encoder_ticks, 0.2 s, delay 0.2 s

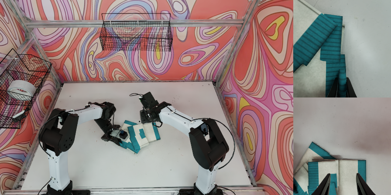R joints 35 105 77 -32 5 22, 378 -60 105, 45 21 -87, 22 -97 -12, 41. L joints -23 118 76 -59 34 100, 263 94 28, -37 -46 -81, -86 51 10, 12. Camera -123 -55 887, 63 0 -77, -1 -100 0
2446,3242,2919,1679,2106,2303,41,1787,3392,2908,1378,2436,3181,12

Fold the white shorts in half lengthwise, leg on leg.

2446,3242,2919,1679,2106,2303,40,1801,3231,2702,1678,2474,3196,0
